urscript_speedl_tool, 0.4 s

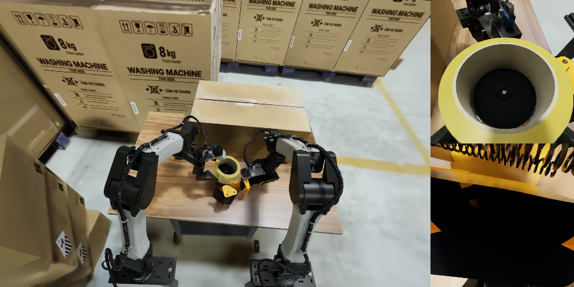R 202 775 415, -24 97 -10, -29 2 96, 36. L 21 693 416, 79 60 -15, -16 -4 -99, 88. Camera 806, 2 78 62, 100 -2 0

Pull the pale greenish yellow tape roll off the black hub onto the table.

speedl(in_tool([-0.002, 0.001, 0.000, 0.00, 0.00, 0.00]), a=5) # right
rq_move(255) # right
speedl(in_tool([0.006, -0.001, -0.003, -0.01, -0.01, -0.02]), a=5) # left
rq_move(112) # left
